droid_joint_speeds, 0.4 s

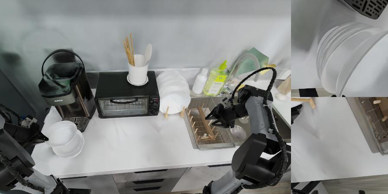R joints -21 95 90 -83 -30 4, 309 -339 210, 21 46 -86, -37 -78 -51, 42. L joints 49 88 69 -80 27 18, 206 429 147, 25 -41 -88, 48 -74 48, 5. Camera -113 -20 813, 68 0 -73, 3 -100 3

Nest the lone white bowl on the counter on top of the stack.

[0.00, 0.00, 0.00, 0.00, 0.00, 0.00, 0.54, 0.01, 0.00, -0.01, 0.01, 0.02, 0.00, 1.00]
